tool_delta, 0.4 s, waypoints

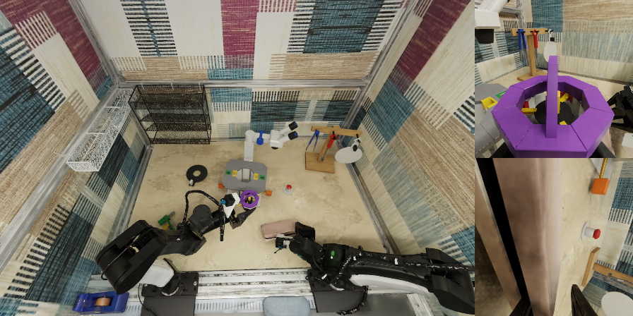R 246 831 301, -6 58 81, -7 -81 58, 33. L 32 696 341, 89 0 45, 45 0 -89, 56. Camera 884, -1 77 63, 100 1 0

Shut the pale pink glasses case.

R501503483500501499501 L500500500500500500494
